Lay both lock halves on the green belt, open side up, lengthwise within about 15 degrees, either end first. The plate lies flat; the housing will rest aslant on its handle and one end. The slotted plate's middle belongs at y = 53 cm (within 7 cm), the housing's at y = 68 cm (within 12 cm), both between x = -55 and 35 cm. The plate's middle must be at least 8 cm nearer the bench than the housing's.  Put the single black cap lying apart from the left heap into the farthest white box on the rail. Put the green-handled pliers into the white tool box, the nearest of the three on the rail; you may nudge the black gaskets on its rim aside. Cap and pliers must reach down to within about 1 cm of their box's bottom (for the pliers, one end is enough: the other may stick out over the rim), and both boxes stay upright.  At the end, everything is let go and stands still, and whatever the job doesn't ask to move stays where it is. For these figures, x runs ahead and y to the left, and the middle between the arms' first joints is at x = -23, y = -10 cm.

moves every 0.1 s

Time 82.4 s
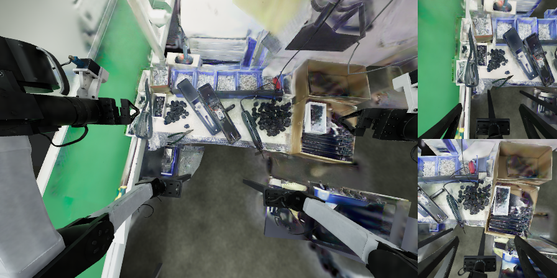C576 R602582282503587548600500493095 L426585293505589544600498494094

L510506504500498500500
L521511508499495500500
L531517512499493500500
L532516515501489500500
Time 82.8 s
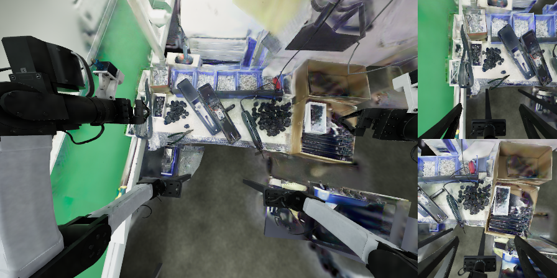C576 R602582282503587548600500493095 L435589295505591542600497493094

L530518517501486500500
L517511514502487500500
L517512516502487500500
L521514516502487500500
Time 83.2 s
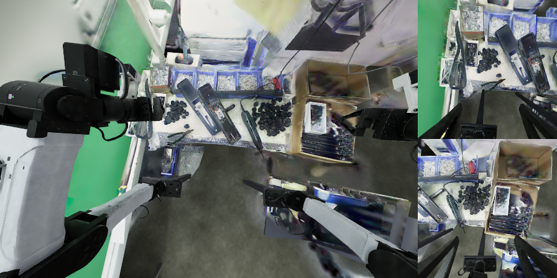C576 R602582282503587548600500493095 L443594298502591542600497501094

L530518518501487500500
L522514514500489500500
L519514515501488500500
L522514515501487500500
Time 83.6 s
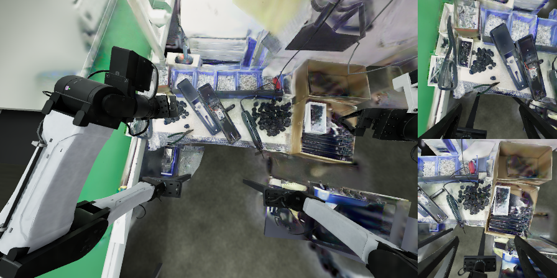C576 R602582282503587548600500493095 L453599302499591541600497509094

L529518516501487500500
L522515513501490501500
L520512514502489501500
L522511515502488500500
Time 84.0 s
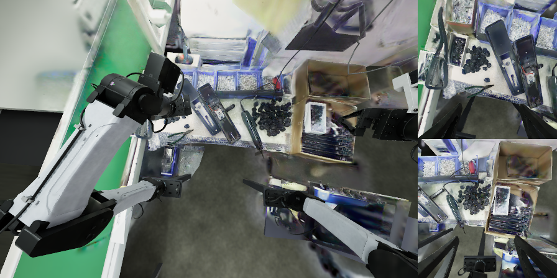C576 R602582282503587548600500493095 L462606305496592539599497516094

L530515517502488500500
L523509515502490500500
L523507515503490500500
L524506516503489500500
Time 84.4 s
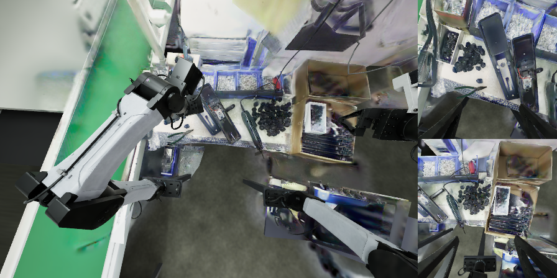C576 R602582282503587548600500493095 L471612309493592537597498524094

L532510518503488500500
L524510513502491501500
L522511513502490501500
L523509514502489501500
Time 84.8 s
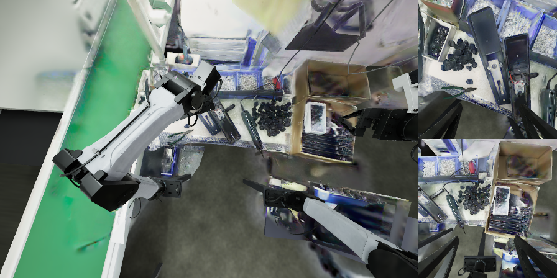C576 R602582282503587548600500493095 L481617313491593537595497531094

L531511517502489501500
L521511510500492502500
L518514507499491503500
L519513509500490503500
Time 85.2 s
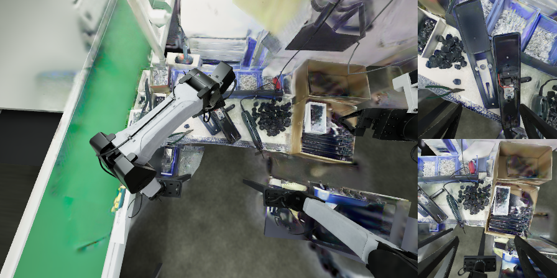C576 R602582282503587548600500493095 L490621317490593536592495538094

L525514513500489503500
L520515507499492503500
L512516503498492504500
L506512502499493504500
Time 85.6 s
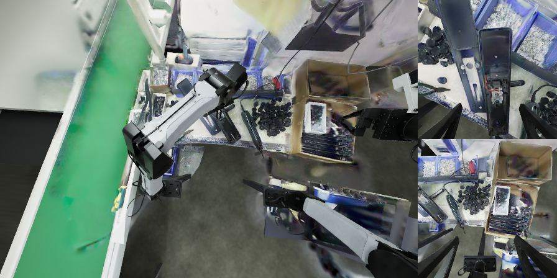C576 R602582282503587548600500493095 L499626321488593536589494545094

L507509505500493504500
L507510503499494504500
L504510501499495505500
L501509500498496505500
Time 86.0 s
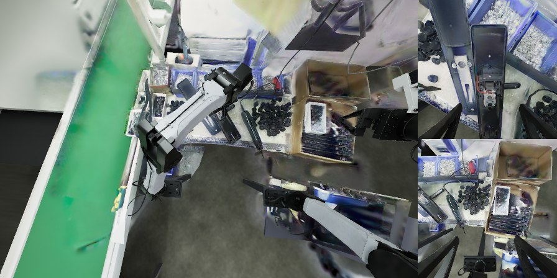C576 R602582282503587548600500493095 L503629323487593535587493549094

L500508499499497505500
L500507500499497505500
L500508499499497505500
L501508500499498505500
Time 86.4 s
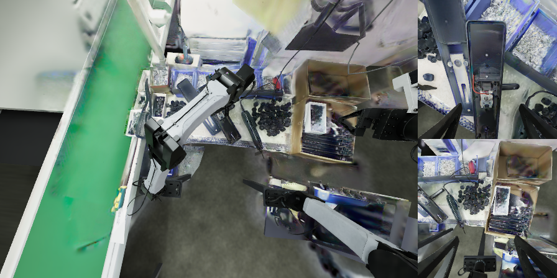C576 R602582282503587548600500493095 L505631324487593535586493551094

L498506498499498505500
L496504497499499506500
L495502497499499505500
L495502497499499505500
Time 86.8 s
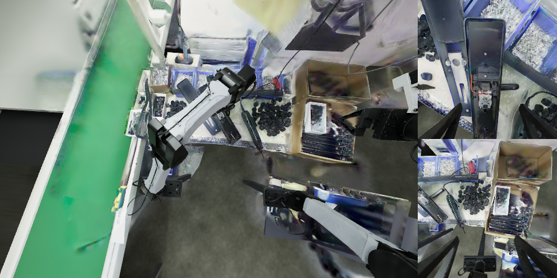C576 R602582282503587548600500493095 L506631324487593535585493552094

L494503497499499505500
L494504497499499505500
L495503497499500505500
L497502498499500504500
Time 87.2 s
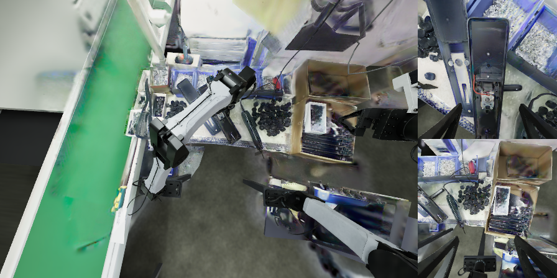C576 R602582282503587548600500493095 L505632324483593534585497552094

hold
hold
hold
hold
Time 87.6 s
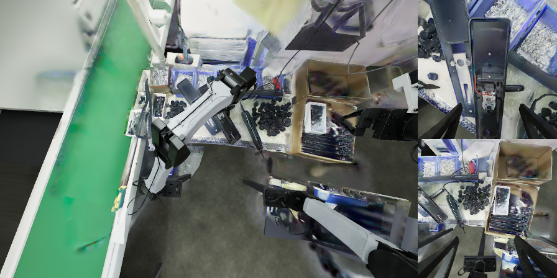C576 R602582282503587548600500493095 L505632323481592533585499552094

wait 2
L499505500
L498510500
L497517499499500499500
L498516500
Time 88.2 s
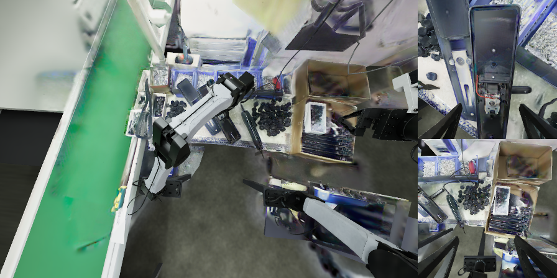C576 R602582282503587548600500493095 L503638322479593531585502552094

L501510502502500496500
L504505503503500495500
L504501504503500495500
L505498504504500494500
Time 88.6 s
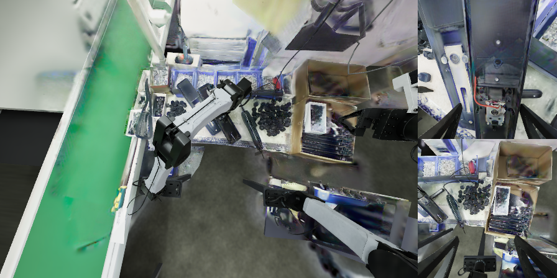C576 R602582282503587548600500493095 L503644322478593530585503552094

L504499503503500495500
L503500502503500495500
L504495503503500495500
L504495503503500495500
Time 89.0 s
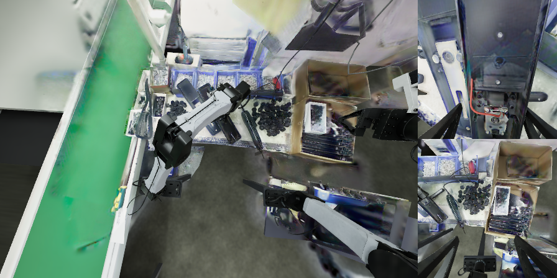C576 R602582282503587548600500493095 L503647322479593531585502552094

L504494504503500495500
L504497503502500496500
L504498503502500496500
L503498502501500497500
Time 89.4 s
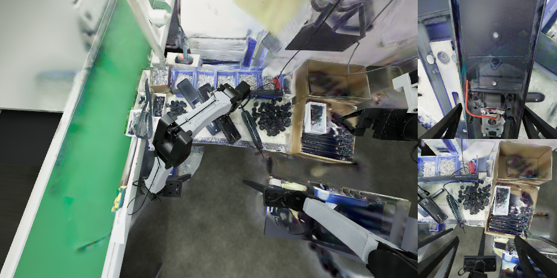C576 R602582282503587548600500493095 L504648323480593532585500552094

L503498501501500497500
L501498500
L502498500
hold
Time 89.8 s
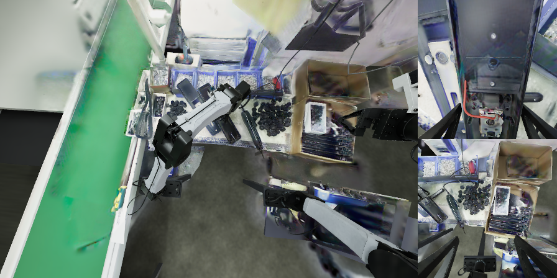C576 R602582282503587548600500493095 L504648323481593533585500552094

hold
L501498500
L501497500
L501497499
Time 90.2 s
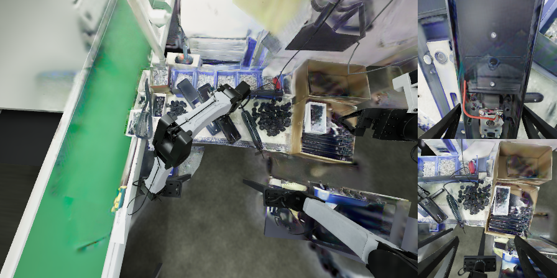C576 R602582282503587548600500493095 L504648323481592533585499552094

L501497499
L501498500
L501497500
L501497500
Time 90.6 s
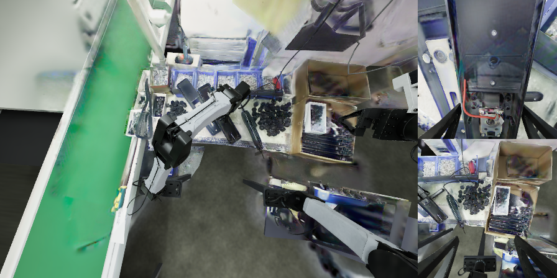C576 R602582282503587548600500493095 L505648323482593532586499552094

L501498500
L500498501
L500498501
L500498501
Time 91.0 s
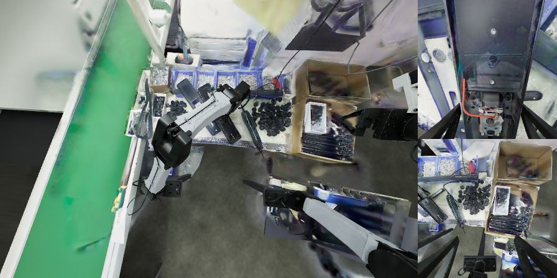C576 R602582282503587548600500493095 L505648323482593532586498552094

L500498501501500500460
L499498501501500500460
L499499501500500500460
L499499501500500500460
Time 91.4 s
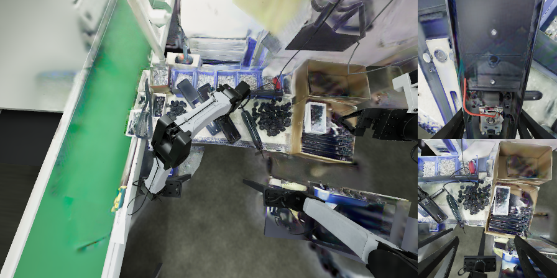C576 R602582282503587548600500493095 L505648323482593532586498552074

L500499500500500500460
L501499500500500500460
L502497502
L503496503
L505491505
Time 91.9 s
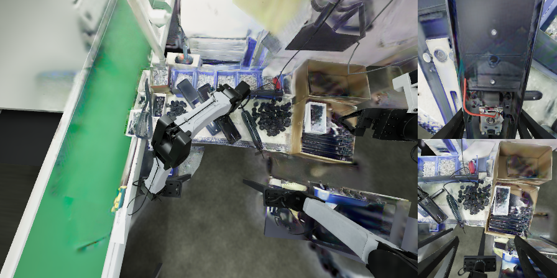C576 R602582282503587548600500493095 L505648322482593531586499552074

L508486507
L508477508
L507469508503500500490
L505458507505500500490
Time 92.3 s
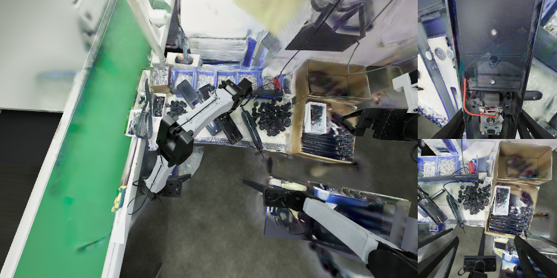C576 R602582282503587548600500493095 L506646321482595526585502552074

L502447507506500500490
L500451508508500500490
L499460509509500500490
L498472508509499501490
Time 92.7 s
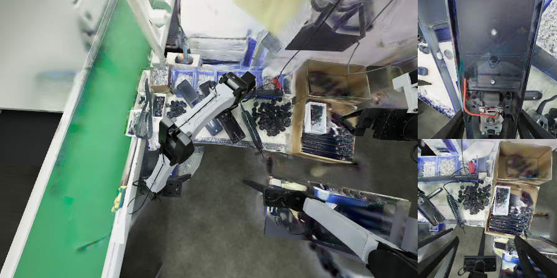C576 R602582282503587548600500493095 L507640321483595525585502552074

L498474509509499501490
L500474510510500501490
L501474512510500500490
L501474512510500500490
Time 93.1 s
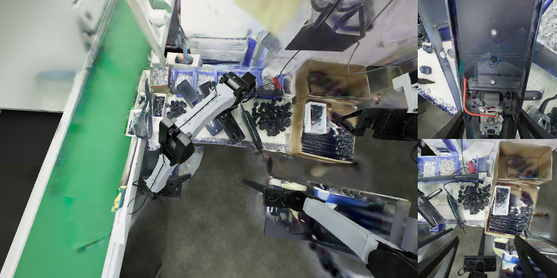C576 R602582282503587548600500493095 L507638321483595525586502552074

L500477513510499500490
L497483511508499501490
L496489507506499501490
L497491505504499500490
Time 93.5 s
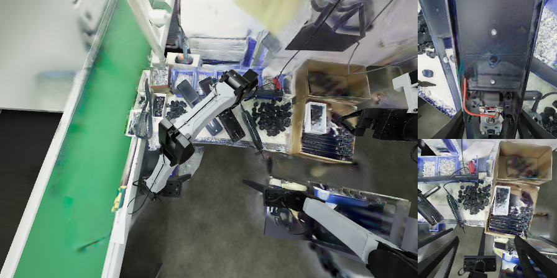C576 R602582282503587548600500493095 L507636323481594530586501552074

L498492504503499499490
L499492503
L500493502
L501493501
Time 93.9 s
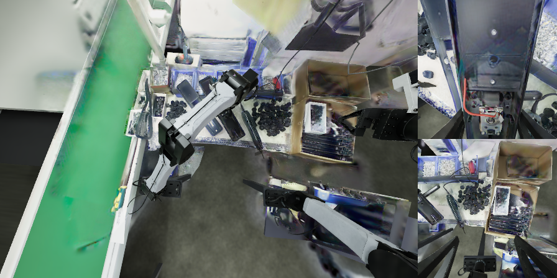C576 R602582282503587548600500493095 L507635323481593531586500552074

L501494501
L500497500
hold
L500503500
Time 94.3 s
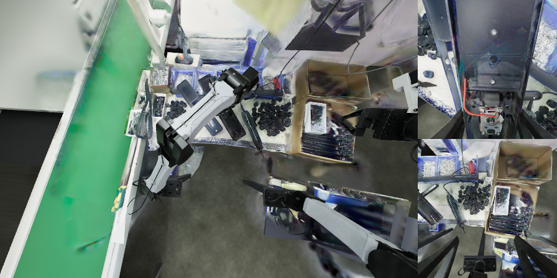C576 R602582282503587548600500493095 L507633323483593532585498552074

L500504500
L500504500
L500504499
L500503499
L499503499
L499503499
L499503499
hold
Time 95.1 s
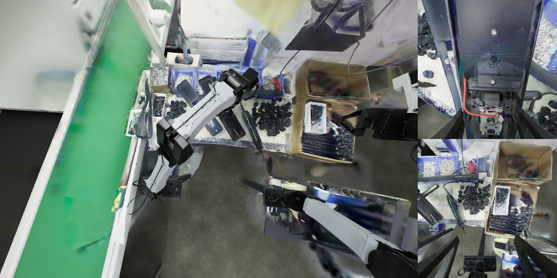C576 R602582282503587548600500493095 L507634323482593532585499552074

hold
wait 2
L489496494
L478492489
L468487483
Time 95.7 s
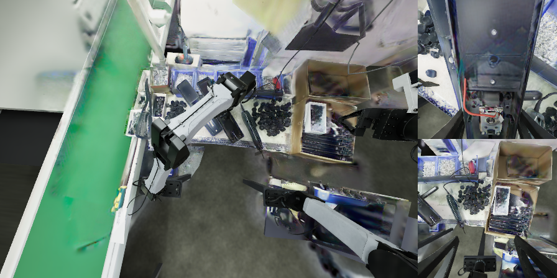C576 R602582282503587548600500493095 L503635320481593531585501552074

L464481483
L463480487502501498490
L476487495502501498490
L476494495500503498490
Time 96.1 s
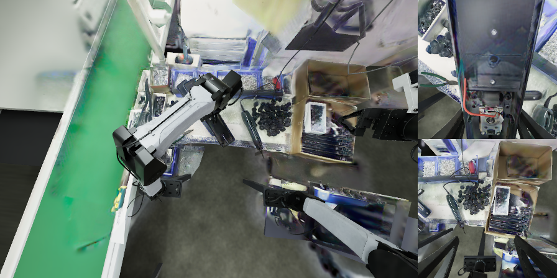C576 R602582282503587548600500493095 L491627314481593532585498553074

L474500494499504499490
L466503489497505500490
L474502492496504500490
L476500495497504498490
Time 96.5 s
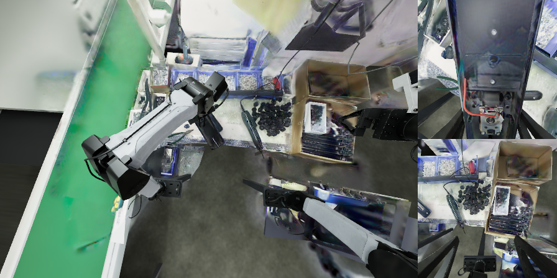C576 R602582282503587548600500493095 L479625311480593531585500553074

L476502496497506496490
L470505492495507497490
L478506493494506497490
L478506496495507497490
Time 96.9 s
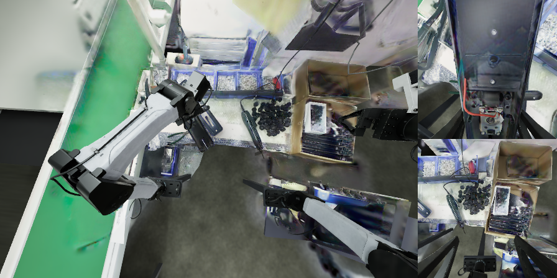C576 R602582282503587548600500493095 L467624308481593531586501551074

L478509497494508496490
L472511495493509495490
L481510498494508495490
L480509500495508495490
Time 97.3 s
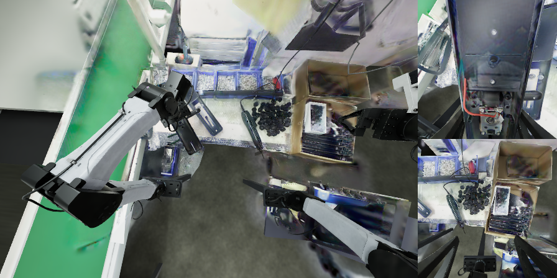C576 R602582282503587548600500493095 L454624306481594527587503550074

L481509501495510494490
L476511499494511493490
L485510500495510494490
L483510501495509494490
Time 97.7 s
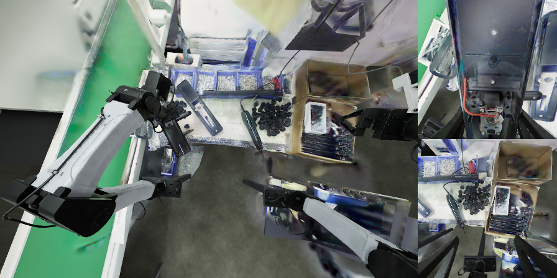C576 R602582282503587548600500493095 L443624304482595524588505547074

L483510502495511493490
L477511501494512492490
L485510503495510492490
L484509503496510493490
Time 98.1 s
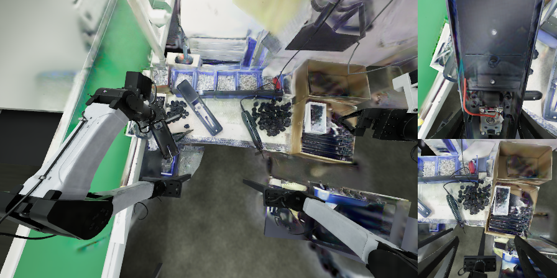C576 R602582282503587548600500493095 L431624302483596521590506543074

L483510502496511491490
L479511500495512490490
L486510502496510491490
L485510502496510491490
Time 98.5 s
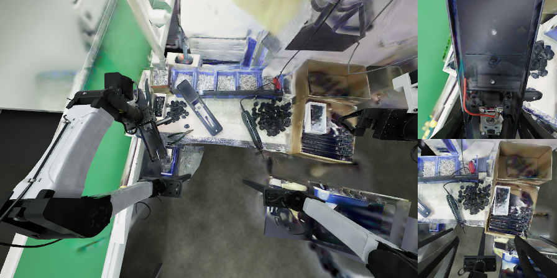C576 R602582282503587548600500493095 L420624300484597518591508540074

L484510501496512490490
L479511500496513489490
L486510502497510489490
L485510503497511489490
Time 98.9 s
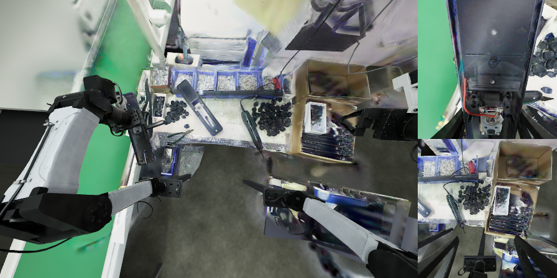C576 R602582282503587548600500493095 L409625296485598514593509536074

L484511504497512488490
L480511504497513487490
L486510508498510488490
L484511510498510488490
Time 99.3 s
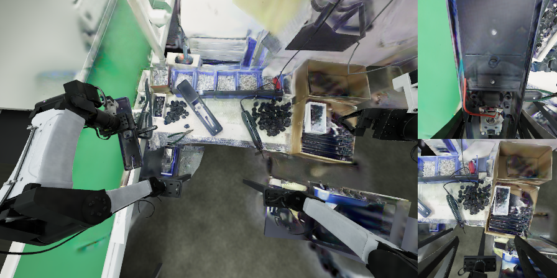C576 R602582282503587548600500493095 L398625291486599509594510532074

L482511511499511488490
L476512509499512487490
L483511510500510487490
L482512508500510487490
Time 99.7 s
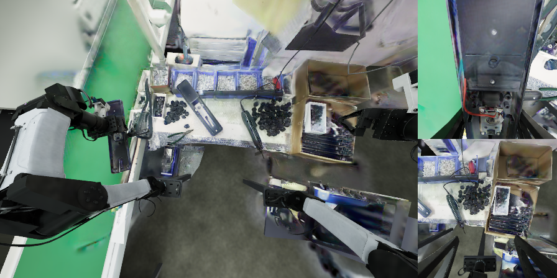C576 R602582282503587548600500493095 L388626288487599506595511528074

L481512507499511487490
L476513505499512486490
L484514508501510486490
L483515505501509486490
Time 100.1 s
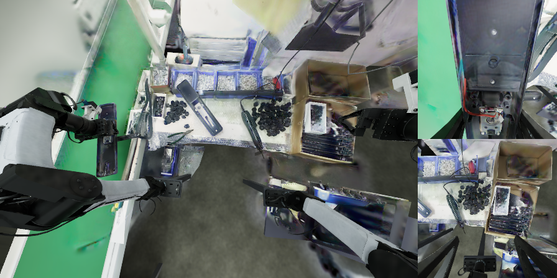C576 R602582282503587548600500493095 L377626284488599502597511523074

L482515504500510486490
L476515503500510485490
L484515507502509486490
L483516503502508486490
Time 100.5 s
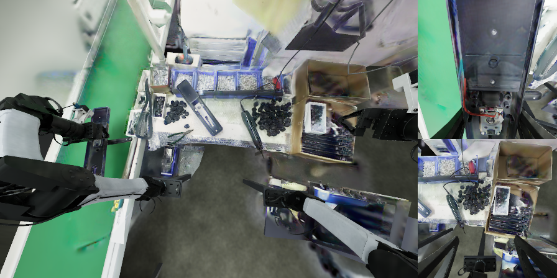C576 R602582282503587548600500493095 L367627280489599498598511518074

L483517500501509485490
L477518499501510485490
L484519503502508485490
L484519501502508485490
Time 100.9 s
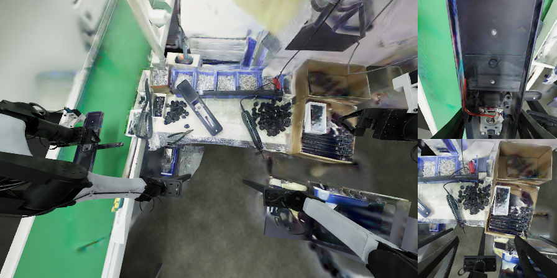C576 R602582282503587548600500493095 L356627276490599495599511513074

L483519498502509485490
L478520496502509485490
L487520500503507485490
L486521497502507485490
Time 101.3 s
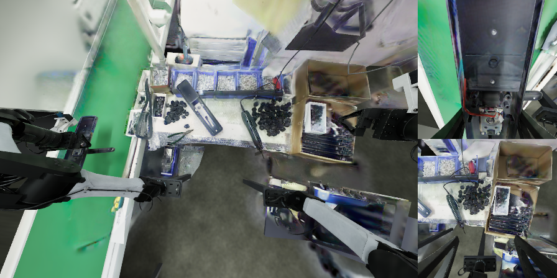C576 R602582282503587548600500493095 L346628271490599491599510509074

L485521496502508484490
L480522493502508484490
L488523498503507484490
L488524494503507485490
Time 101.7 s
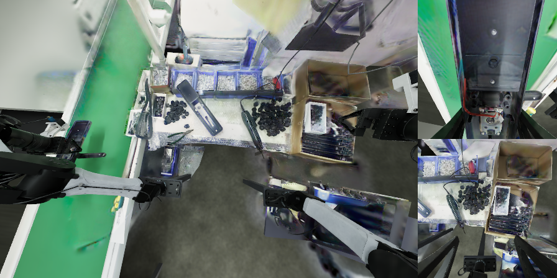C576 R602582282503587548600500493095 L335629266491599488599510505074

L488524492502508484490
L483524490502508483490
L489524496503506484490
L490530493503506485490
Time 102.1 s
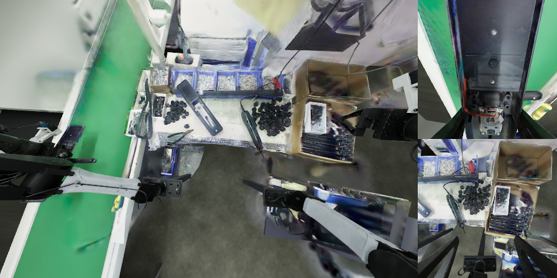C576 R602582282503587548600500493095 L325630260491599485600509500074

L492534492503507485490
L490537492503507485490
L496535498504506486490
L500538500504504485490
